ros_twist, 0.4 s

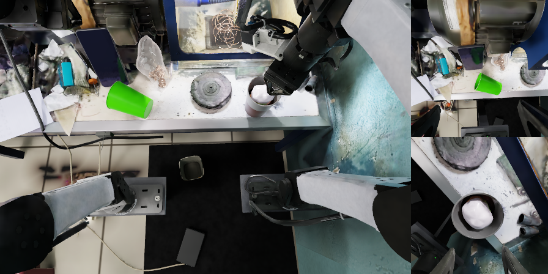R 237 -164 553, 8 7 -99, 80 -60 2, 52. L 274 247 697, 47 -3 -88, -2 -100 2, 92. Camera -8 1 975, 28 -1 -96, -3 -100 0

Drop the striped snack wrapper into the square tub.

right_twist: {linear: {x: 0.018, y: 0.042, z: -0.059}, angular: {x: -0.11, y: 0.18, z: 0.57}}
right_gripper: {position: 0.052}
left_twist: {linear: {x: 0.000, y: 0.000, z: 0.000}, angular: {x: 0.00, y: 0.00, z: 0.00}}
left_gripper: {position: 0.092}
